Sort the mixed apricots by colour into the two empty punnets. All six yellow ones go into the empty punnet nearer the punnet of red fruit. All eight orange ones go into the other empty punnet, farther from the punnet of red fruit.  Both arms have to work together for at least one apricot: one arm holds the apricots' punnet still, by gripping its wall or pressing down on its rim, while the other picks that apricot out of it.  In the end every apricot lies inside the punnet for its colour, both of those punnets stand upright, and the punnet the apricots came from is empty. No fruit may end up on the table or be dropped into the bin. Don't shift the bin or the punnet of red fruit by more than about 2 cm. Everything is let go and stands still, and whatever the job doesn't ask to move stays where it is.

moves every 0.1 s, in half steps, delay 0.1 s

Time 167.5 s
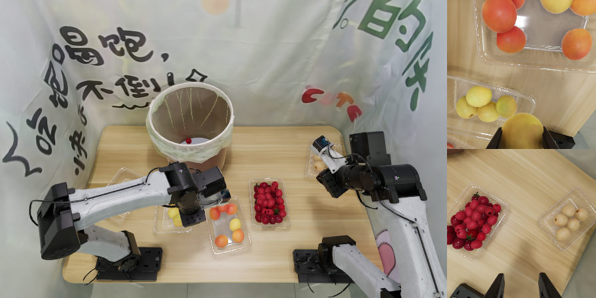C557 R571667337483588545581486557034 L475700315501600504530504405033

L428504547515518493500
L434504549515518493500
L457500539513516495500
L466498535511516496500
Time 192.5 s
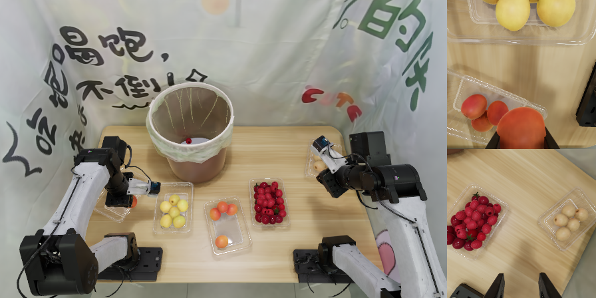C557 R571667337483588545581486557034 L423702327500600498505498400035

L421502523504504501500
L445494521506508501500
L450490524509506502500
L453490521507504503500
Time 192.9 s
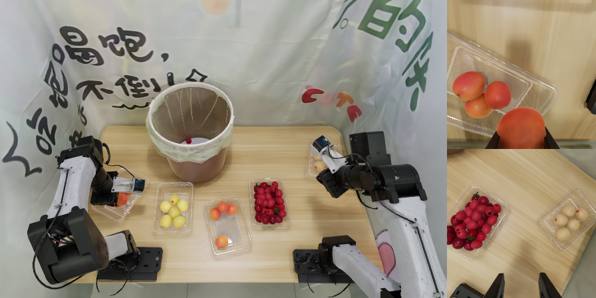C557 R571667337483588545581486557034 L412705329501600496507496400035

L451490520
L458490516505500503500
L464488513
L469488510
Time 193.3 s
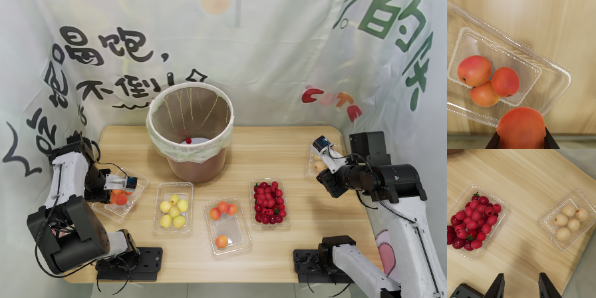C557 R571667337483588545581486557034 L405705331501600497508497400035

L471490510
L473490509
L475488507502500502500
L475488507
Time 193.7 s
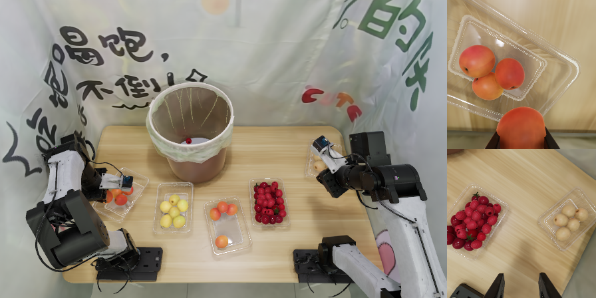C557 R571667337483588545581486557034 L402706332501600497508497400035

L477488507
L483488505
L488488502
L492486502
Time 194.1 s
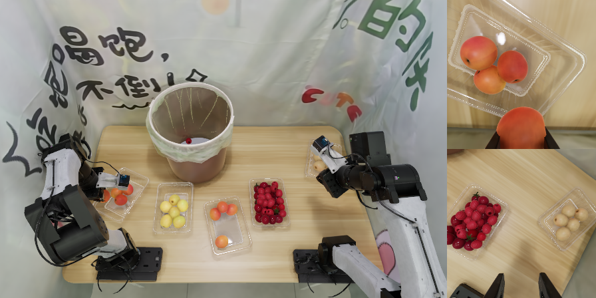C557 R571667337483588545581486557034 L400706333501600497508497400035

L492486502
L494486501
L492486502
L496490499
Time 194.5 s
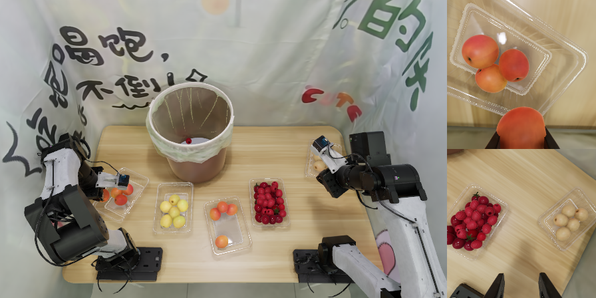C557 R571667337483588545581486557034 L399705333500600498508498400035

L499492496
L501496494
L501496496
L500496498
